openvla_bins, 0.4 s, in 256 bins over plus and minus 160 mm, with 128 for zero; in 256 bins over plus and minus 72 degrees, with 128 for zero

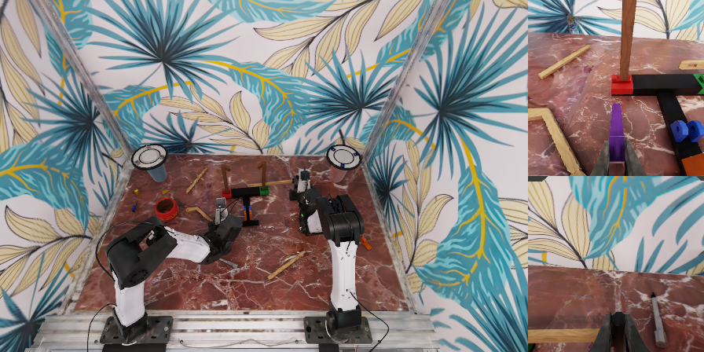R 143 12 1058, -16 -72 68, 99 -11 11, 13. L -156 147 963, -12 -45 88, 99 -8 10, 13. Camera 911, 2 -63 -78

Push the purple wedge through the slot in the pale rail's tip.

121 129 127 128 128 128 0 128 128 128 128 128 128 0
